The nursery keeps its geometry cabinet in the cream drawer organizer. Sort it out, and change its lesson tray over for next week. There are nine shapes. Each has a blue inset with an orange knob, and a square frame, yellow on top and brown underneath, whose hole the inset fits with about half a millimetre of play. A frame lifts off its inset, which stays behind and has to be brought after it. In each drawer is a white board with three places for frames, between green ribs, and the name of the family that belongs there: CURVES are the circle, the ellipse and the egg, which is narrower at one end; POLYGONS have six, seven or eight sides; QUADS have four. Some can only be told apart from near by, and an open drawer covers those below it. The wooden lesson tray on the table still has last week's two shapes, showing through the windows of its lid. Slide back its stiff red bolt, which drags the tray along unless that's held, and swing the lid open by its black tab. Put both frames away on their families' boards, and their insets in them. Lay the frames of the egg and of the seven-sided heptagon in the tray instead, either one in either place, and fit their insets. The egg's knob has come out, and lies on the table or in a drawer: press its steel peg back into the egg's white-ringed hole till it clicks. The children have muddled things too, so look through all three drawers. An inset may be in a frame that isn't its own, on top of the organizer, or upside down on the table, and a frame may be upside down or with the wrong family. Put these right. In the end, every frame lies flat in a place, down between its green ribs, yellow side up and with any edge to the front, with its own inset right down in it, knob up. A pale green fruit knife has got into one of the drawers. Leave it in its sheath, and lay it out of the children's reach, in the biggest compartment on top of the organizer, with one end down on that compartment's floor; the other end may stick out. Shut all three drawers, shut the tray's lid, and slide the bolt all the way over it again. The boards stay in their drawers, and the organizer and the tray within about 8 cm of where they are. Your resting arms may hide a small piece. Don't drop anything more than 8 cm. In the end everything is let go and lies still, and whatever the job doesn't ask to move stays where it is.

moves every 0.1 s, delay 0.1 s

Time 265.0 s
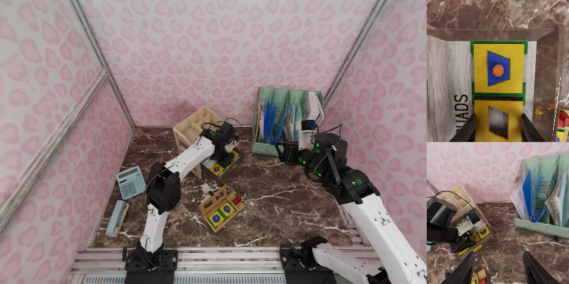C550 R561632358470543585595526520061 L512689377522595523572500431049

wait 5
L499502501
L499503501
L499504501499500501490
L499504501
L499506501
L499506501
L499507501498500501490
L499508501
L499509501
L499509501
L499509501
L499509501
L499509501
L499509501
L499509501
L499508501
L500507500
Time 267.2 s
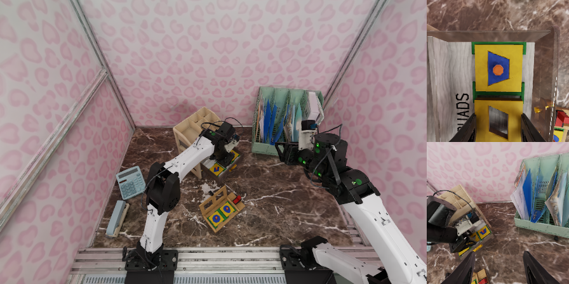C550 R561632358470543585595526520061 L512688377522595524572500431049

L500504500
hold
hold
hold
L500500500499500501514
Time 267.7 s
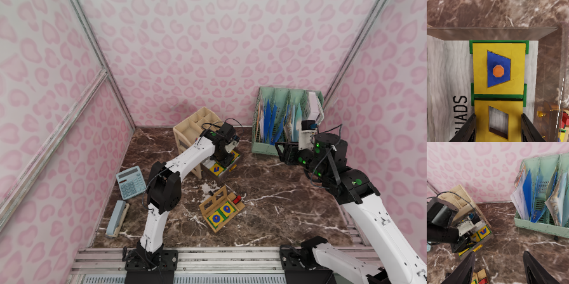C550 R561632358470543585595526520061 L512690377522595523572500431049

L500501500499500501510
L500500500500500501507
hold
hold
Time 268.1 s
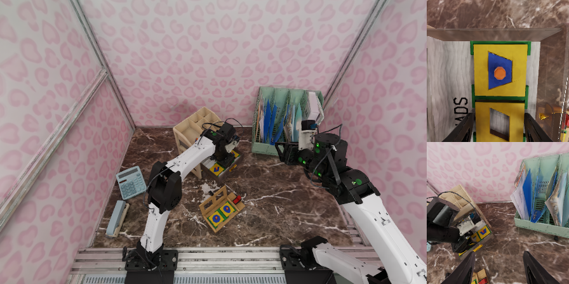C550 R561632358470543585595526520061 L512690378521595523573500431059

hold
L499499500
L498499500
L498489500
L499478499
L500468500
L500466500
L499473496
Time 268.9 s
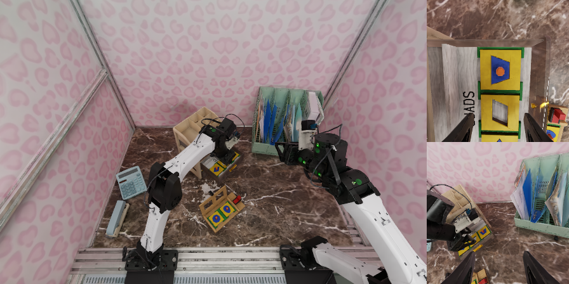C550 R561632358470543585595526520061 L512684378522595524573501431059

L498481493497500502500
L499485490497498502500
L499484489498496501500
L501473484501491500500
